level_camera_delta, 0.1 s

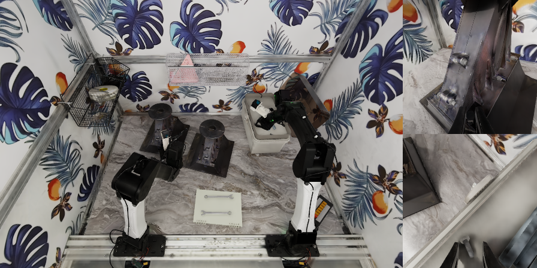R 302 734 664, -35 83 43, 67 -10 74, 28. L -185 791 586, -44 24 87, 90 5 44, 10. Camera 893, 1 78 63, 100 -1 0

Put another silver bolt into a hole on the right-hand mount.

R500500500500500500501 L500508499499500500490
